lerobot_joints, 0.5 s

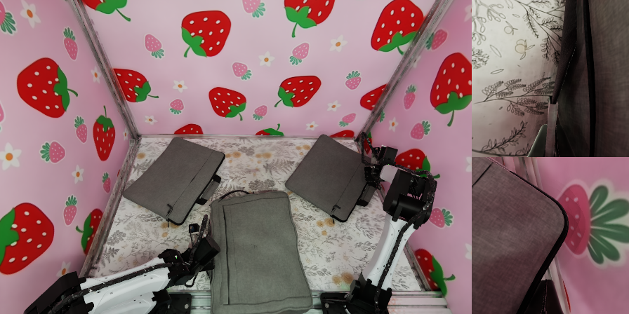R joints -24 136 95 -11 11 -21, 515 -583 13, 47 -44 -76, -23 -90 38, 0. L joints -54 55 15 -26 -17 -58, 154 175 20, 47 -16 -87, 9 -97 23, 6. Camera -115 84 879, 65 -2 -76, -1 -100 2
{"right_j1.pos": -24.2, "right_j2.pos": 135.8, "right_j3.pos": 95.2, "right_j4.pos": -10.9, "right_j5.pos": 11.2, "right_j6.pos": -21.3, "right_grip.pos": 0, "left_j1.pos": -53.7, "left_j2.pos": 54.8, "left_j3.pos": 15.4, "left_j4.pos": -26.1, "left_j5.pos": -16.9, "left_j6.pos": -58.3, "left_grip.pos": 6}

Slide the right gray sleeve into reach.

{"right_j1.pos": -23.0, "right_j2.pos": 134.4, "right_j3.pos": 92.5, "right_j4.pos": -8.2, "right_j5.pos": 8.7, "right_j6.pos": -20.1, "right_grip.pos": 0, "left_j1.pos": -61.2, "left_j2.pos": 50.6, "left_j3.pos": 14.3, "left_j4.pos": -29.1, "left_j5.pos": -17.8, "left_j6.pos": -61.9, "left_grip.pos": 0}
